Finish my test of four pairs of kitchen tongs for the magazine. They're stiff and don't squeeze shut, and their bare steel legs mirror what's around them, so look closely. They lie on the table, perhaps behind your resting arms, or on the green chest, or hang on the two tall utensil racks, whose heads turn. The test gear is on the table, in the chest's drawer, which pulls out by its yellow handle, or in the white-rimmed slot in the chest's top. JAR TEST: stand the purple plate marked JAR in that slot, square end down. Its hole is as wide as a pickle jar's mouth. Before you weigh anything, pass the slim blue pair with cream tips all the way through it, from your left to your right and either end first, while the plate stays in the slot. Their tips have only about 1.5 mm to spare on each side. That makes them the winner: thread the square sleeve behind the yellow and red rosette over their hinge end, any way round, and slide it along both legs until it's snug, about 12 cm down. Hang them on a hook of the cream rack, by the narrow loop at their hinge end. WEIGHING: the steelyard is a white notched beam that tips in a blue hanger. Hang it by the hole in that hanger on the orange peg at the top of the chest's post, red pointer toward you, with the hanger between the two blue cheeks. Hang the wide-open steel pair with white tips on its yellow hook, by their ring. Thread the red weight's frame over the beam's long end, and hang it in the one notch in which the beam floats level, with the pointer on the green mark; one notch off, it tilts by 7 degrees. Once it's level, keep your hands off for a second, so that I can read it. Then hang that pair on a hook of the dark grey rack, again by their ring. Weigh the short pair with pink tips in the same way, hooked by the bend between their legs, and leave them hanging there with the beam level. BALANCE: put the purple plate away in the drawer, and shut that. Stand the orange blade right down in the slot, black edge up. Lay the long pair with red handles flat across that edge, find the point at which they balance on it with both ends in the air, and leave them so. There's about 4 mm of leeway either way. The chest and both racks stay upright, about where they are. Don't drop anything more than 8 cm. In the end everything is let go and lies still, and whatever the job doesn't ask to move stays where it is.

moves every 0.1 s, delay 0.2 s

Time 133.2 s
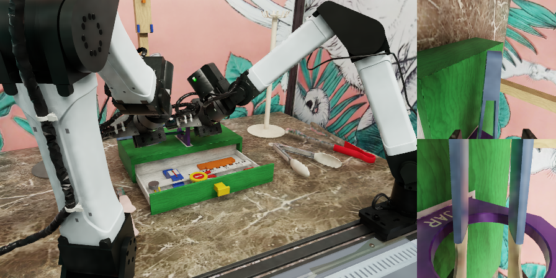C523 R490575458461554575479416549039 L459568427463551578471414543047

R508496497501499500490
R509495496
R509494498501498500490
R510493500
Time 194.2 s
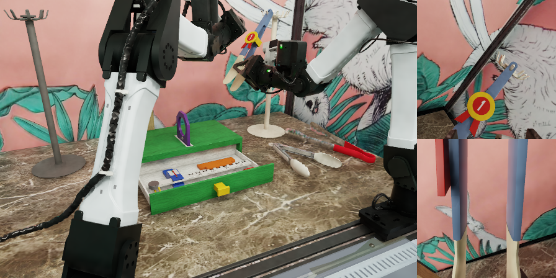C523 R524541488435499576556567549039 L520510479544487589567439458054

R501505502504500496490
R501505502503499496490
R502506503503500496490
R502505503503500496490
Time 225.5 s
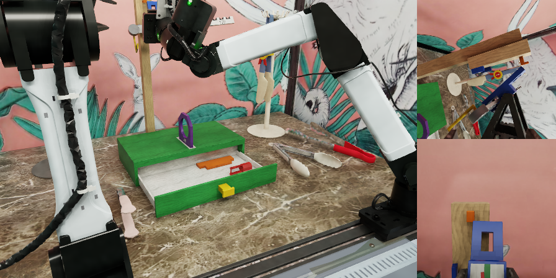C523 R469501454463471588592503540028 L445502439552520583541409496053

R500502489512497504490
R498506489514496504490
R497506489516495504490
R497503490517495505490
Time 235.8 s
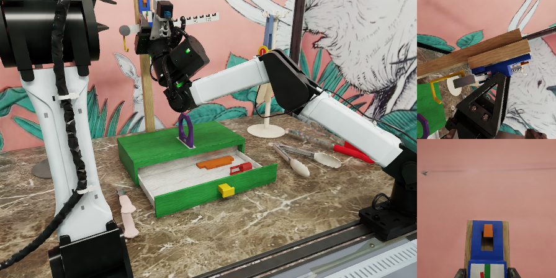C523 R462502460465431564587501549041 L445502439552520583541409496053

R502497498
R502497498
R503501495501500500500
R505505492499500500500
R507508490
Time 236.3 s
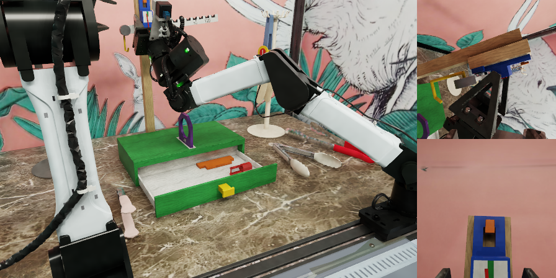C523 R461502460464432564587500549054 L445502439552520583541409496053

R507508488498500500500
R507508486
R508506485498500501500
R510503483499500503500
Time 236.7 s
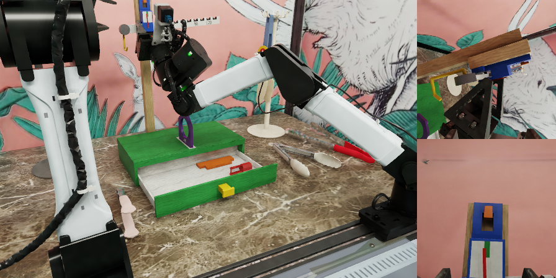C523 R462507459462436567588498548054 L445502439552520583541409496053

R512499482499500504500
R512496482500500505500
R511495484500500505500
R510494486500500504500
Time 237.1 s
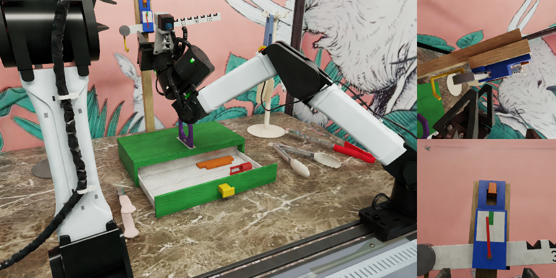C523 R463512456460440570588497548054 L445502439552520583541409496053

R510495487500500504500
R509495487501499504500
R509495487501499504500
R507494488501499504500
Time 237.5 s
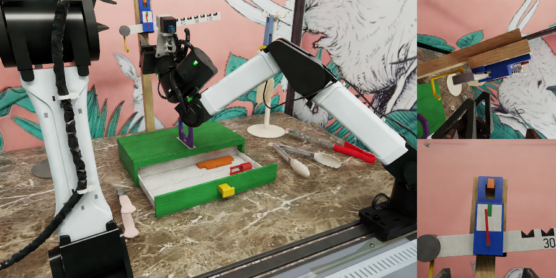C523 R465514453460442571588498548054 L445502439552520583541409496053

R506492490502499505500
R505489491502499505500
R505489492502499505500
R504490492502499504500
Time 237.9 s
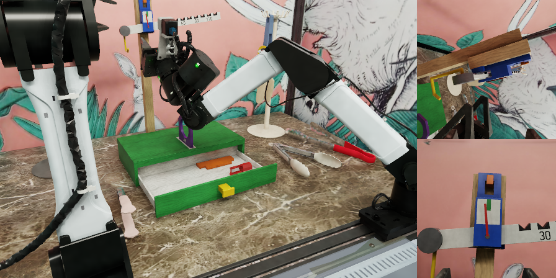C523 R466515452460443572588498548054 L445502439552520583541409496053

R504490492502499504500
R504491493502499504500
R502494495502500503500
R501497498
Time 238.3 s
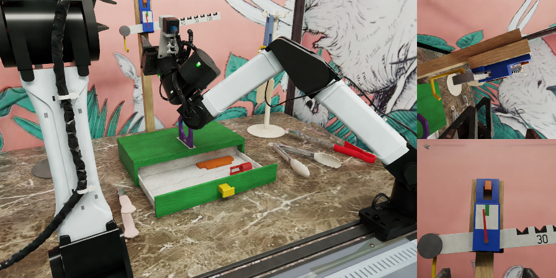C523 R467514451461442571588500548054 L445502439552520583541409496053

hold
hold
R498501501
R498501501
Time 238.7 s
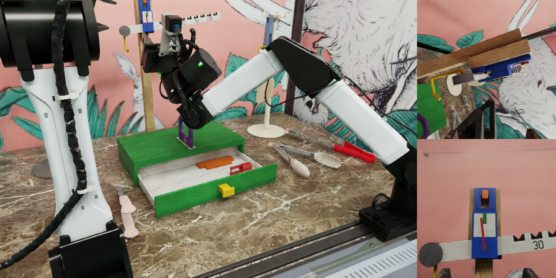C523 R468512450462440571587502549054 L445502439552520583541409496053

R498501501
R498502501
R498503501
R498505501
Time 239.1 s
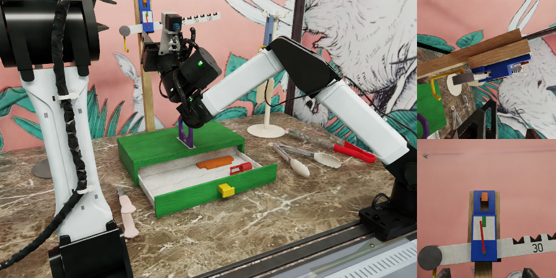C523 R468512450463440571588502548054 L445502439552520583541409496053

R497505501
R498504501
R498505501
R498505501
R498505501
R498505501
R498505501
R498505501
R498505501
R498504501
R499503501
hold
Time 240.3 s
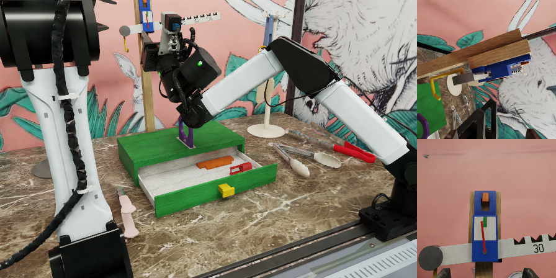C523 R467512450462440570588502548054 L445502439552520583541409496053

hold
hold
R508505505494499497525
R515510509488499493525
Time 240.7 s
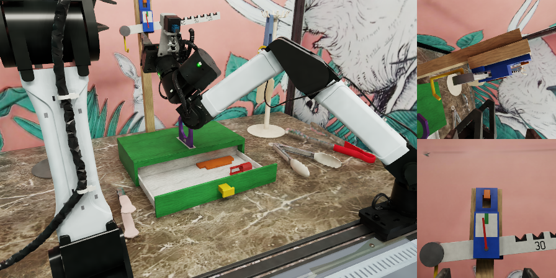C523 R467512450462440571588501548054 L445502439552520583541409496053

R523514513483499491513
R533502515480500494500
R540497517479501497500
R542504518478501496500
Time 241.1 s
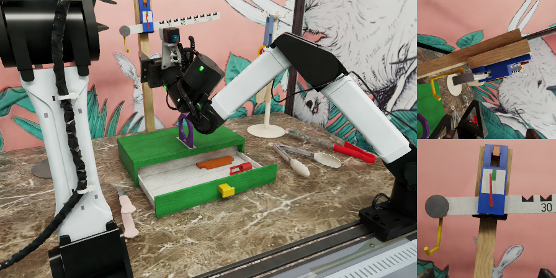C523 R468523451452455575586493550078 L445502439552520583541409496053

R541515517477501494500
R540523515477501492500
R529516511483502496500
R530515509483502496500
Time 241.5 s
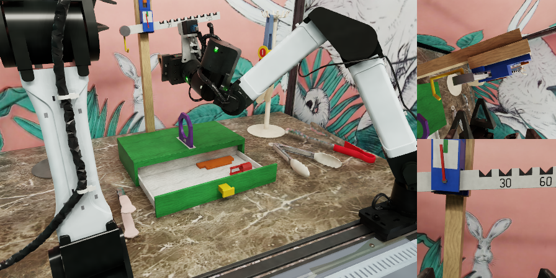C523 R480526456449476583586495551078 L445502439552520583541409496053

R533517508482502495500
R531513506485502496500
R534510507485502497500
R534513505484501496500
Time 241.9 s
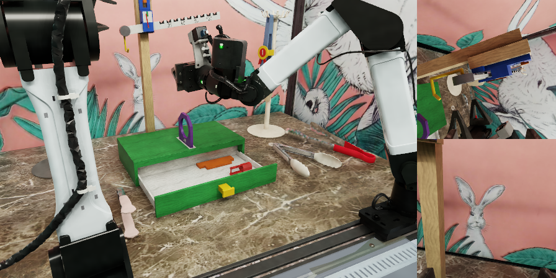C523 R488535459449497586586494551078 L445502439552520583541409496053

R531513503486501496500
R533514504485501496500
R534516503483501496500
R531514501485501496500
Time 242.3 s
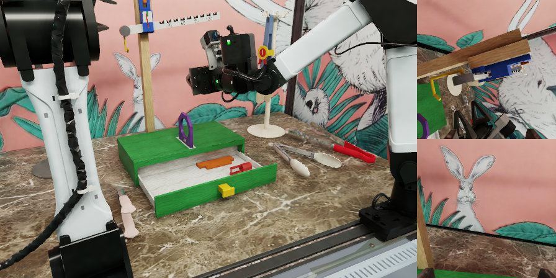C523 R496541461450514586586494551078 L445502439552520583541409496053

R533514501485502496500
R535517500483502495500
R531514500486502496500
R534515501485502495500
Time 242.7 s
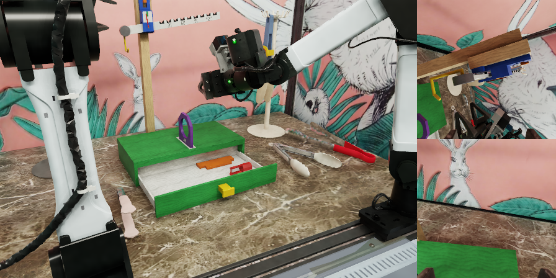C523 R505548462452531582585495552078 L445502439552520583541409496053

R535518499484502494500
R530513498486502496500
R533514498485502495500
R535516497484502494500
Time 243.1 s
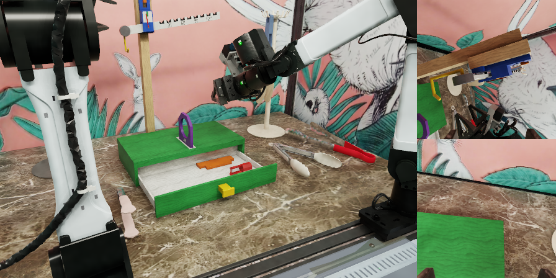C523 R514555464457548576586495552078 L445502439552520583541409496053

R529510498487502496500
R530509498487502496500
R530509497485502496500
R534509499484503495500
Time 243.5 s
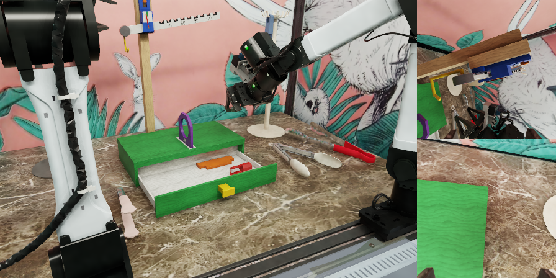C523 R523563464463564567586496551078 L445502439552520583541409496053

R535506500484503495500
R533507498484502494500
R534511497483501493500
R537516496481501492500
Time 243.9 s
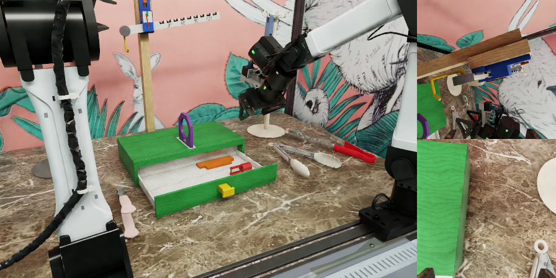C523 R534570464471579555587498549078 L445502439552520583541409496053

R538521496480500490500
R528516495485499492500
R525513494486498493500
R523510495487498494500
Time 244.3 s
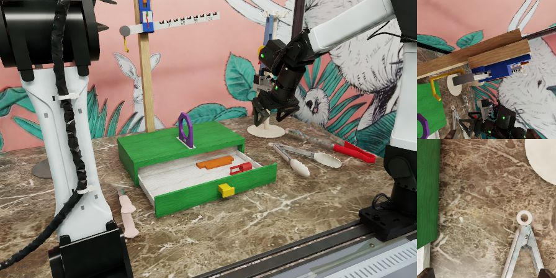C523 R546576465480590539589500546078 L445502439552520583541409496053

R524509498488499494500
R518506499492499495500
R515504497493499496500
R513502497494499497500
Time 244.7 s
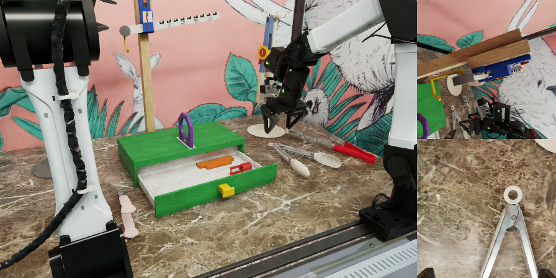C523 R553581464486596525589500546078 L445502439552520583541409496053

R514502500494500497500
R513502501495500497500
R511501500496499497500
R509500500496499498500
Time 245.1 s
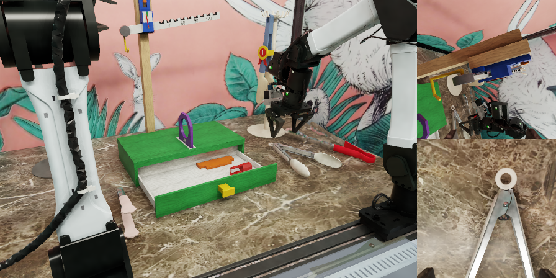C523 R557584463490598518589501546078 L445502439552520583541409496053

R510499500496499498500
R510500501496500498500
R508499500498500498500
R505498500
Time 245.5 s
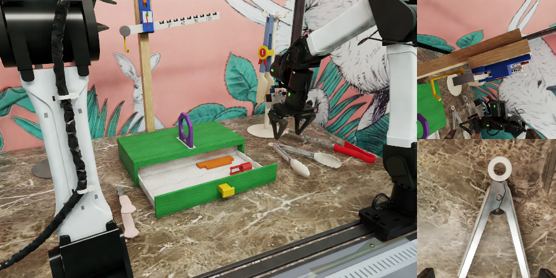C523 R560585463492599513589502546078 L445502439552520583541409496053

R503497500
R503496501
R503496501
R503496501
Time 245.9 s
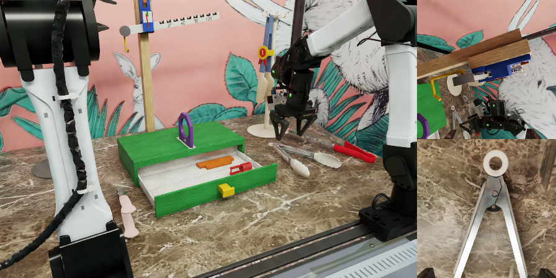C523 R561586463493599511589502546078 L445502439552520583541409496053

R502496502
R502496502
R501496502
R501497502
R500497501
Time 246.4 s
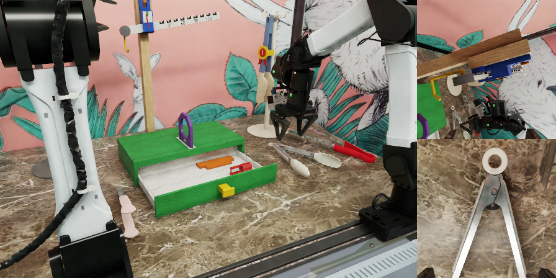C523 R562586463493599510589502546078 L445502439552520583541409496053

R500497501
R500497501
R500498501
R500498501
R500498501
R500498501
R500498501
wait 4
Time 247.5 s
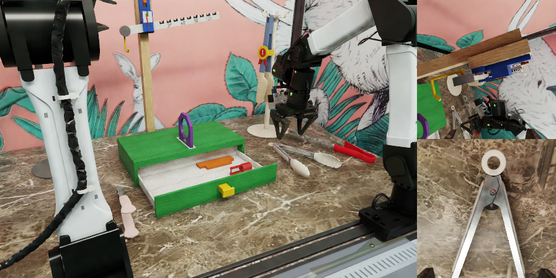C523 R562585463493599511589502546078 L445502439552520583541409496053

R499512502
R499521504
R500529504500501500500
R501531501
R502533498497501498500
R501530499498501498500
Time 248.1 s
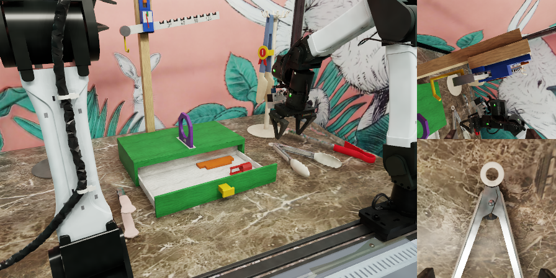C523 R561587465491599514589502546078 L445502439552520583541409496053

R502529498
R502528497497501498500
R502526496497501498500
R502525496497501498500
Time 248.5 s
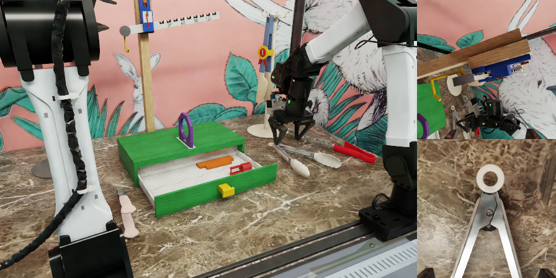C523 R561591466491599515589501546078 L445502439552520583541409496053

R503525495497501498500
R503526495496501498500
R503525494496501498500
R503522494496501498500
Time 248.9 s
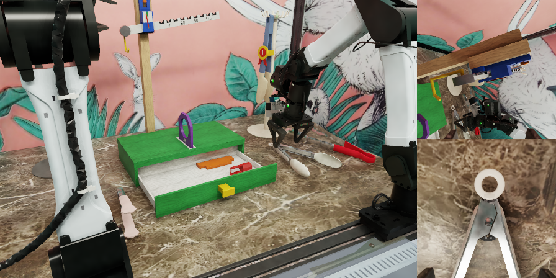C523 R560594467491598516589501545078 L445502439552520583541409496053

R503519493496501498500
R504518493496501498500
R504518492496501498500
R504518492496501498460
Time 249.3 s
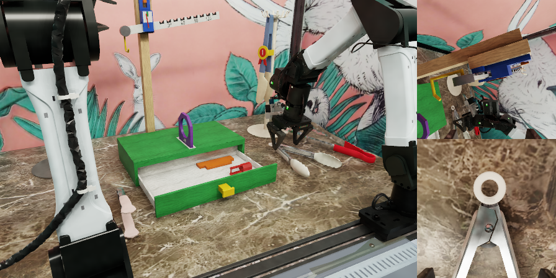C523 R560595467491598516589501545078 L445502439552520583541409496053

R504515492496501498460
R502509496498501499460
R501507497498501499460
R501506497498501499460
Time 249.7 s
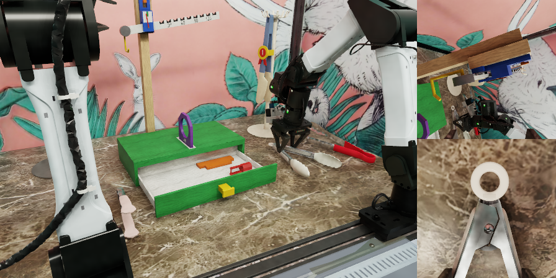C523 R561598466492599514589501545050 L445502439552520583541409496053

R501506497498501499460
R501506497
R501506497
R501506497
R501506497
R501506497
R501506497
R501506497
R501506497
R501496497499500500490
R500486498
R501480497
R500473497
R492461498502500501490
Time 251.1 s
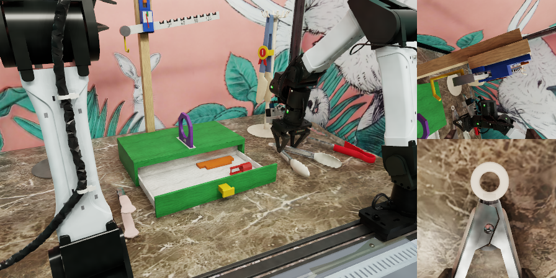C523 R561598466492599513589501545050 L445502439552520583541409496053

R482450500505499504490
R468437500510498507490
R457429498514497509490
R449428493515497510490
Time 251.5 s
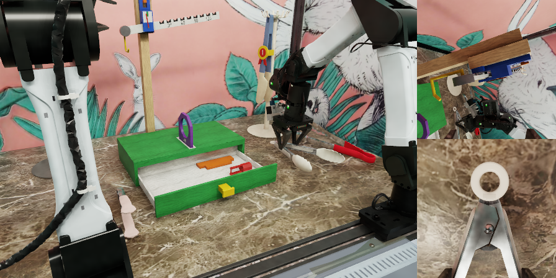C523 R560593465494599511589501545050 L445502439552520583541409496053

R447430491516497511490
R452440492516499511490
R456448492515500510490
R459452495515501511490
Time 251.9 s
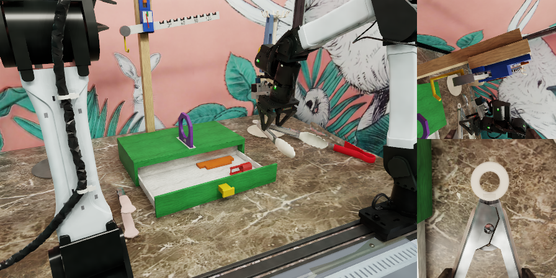C523 R545577462485596523586501551050 L445502439552520583541409496053

R469458501513502510490
R466456501515502511490
R462454500517502513490
R454450497519501515490
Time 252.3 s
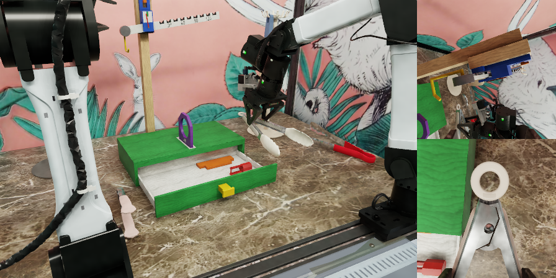C523 R535572458481594529585501552050 L445502439552520583541409496053

R462452500517501514490
R463451501517502515490
R461450500519503516490
R454447496520502517490
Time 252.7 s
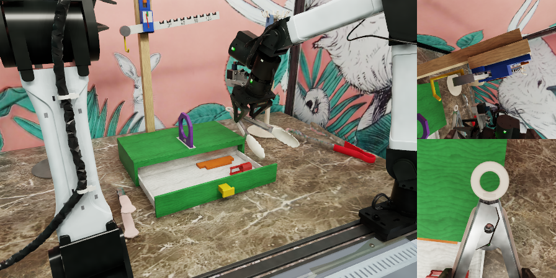C523 R525569454476589538584500554050 L445502439552520583541409496053

R461450497517501516490
R462450497517502517490
R461449497518503517490
R455447494520503519490
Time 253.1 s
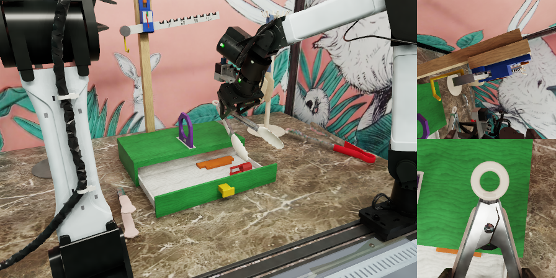C523 R515564450470583547583499555050 L445502439552520583541409496053

R461452494516502517490
R461453495516503518490
R460455495517504517490
R455454491518504518490
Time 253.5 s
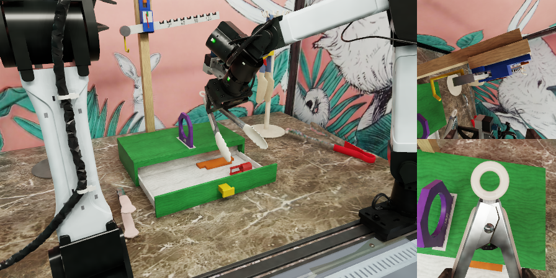C523 R505559446463574556583499556050 L445502439552520583541409496053

R462457492515503517490
R463454492515504518490
R463451492516505519490
R457448488518505520490
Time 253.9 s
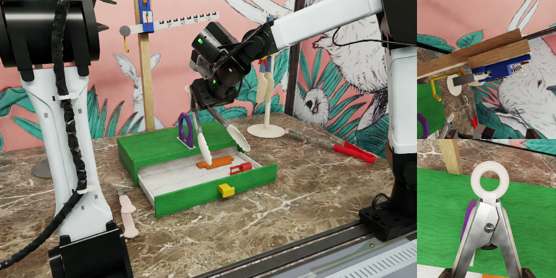C523 R495556441458564564582498557050 L445502439552520583541409496053

R464453489514503518490
R465452490514503519490
R465449492515505520490
R459446490517505521490
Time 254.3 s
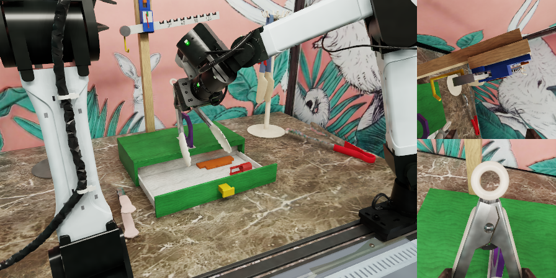C523 R485552436453553571583498556050 L445502439552520583541409496053

R455445488519504520490
R455444490519504520490
R459442501520505520490
R464441508520506519490
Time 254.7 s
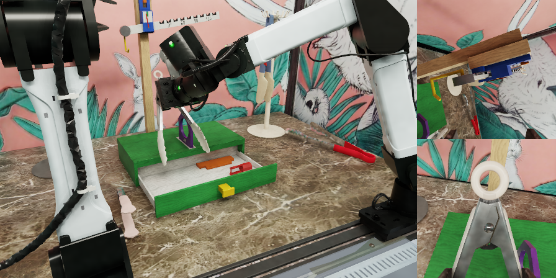C523 R474548433450539577584499555050 L445502439552520583541409496053

R476446508516505517490
R481447509514504516490
R484449510513504515490
R483450511512503515490
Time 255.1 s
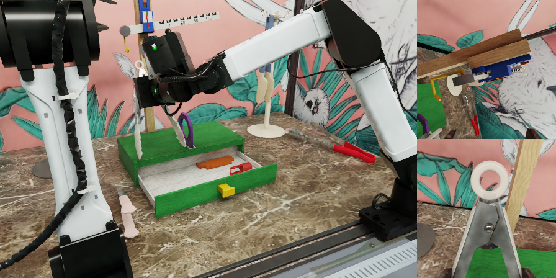C523 R463544434449522583585497552050 L445502439552520583541409496053

R487455507510503513490
R492461508507502511490
R495464510505502511490
R496466511504502510490
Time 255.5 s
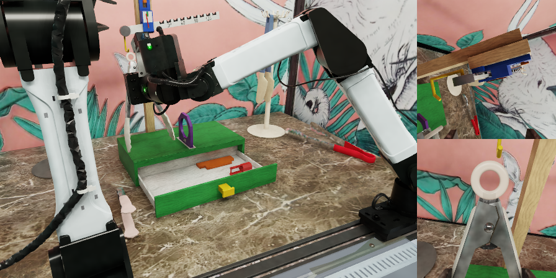C523 R457540436449513585585496552050 L445502439552520583541409496053

R495468511504501510490
R494470508503501510490
R494470507503500510490
R494470506503500510490
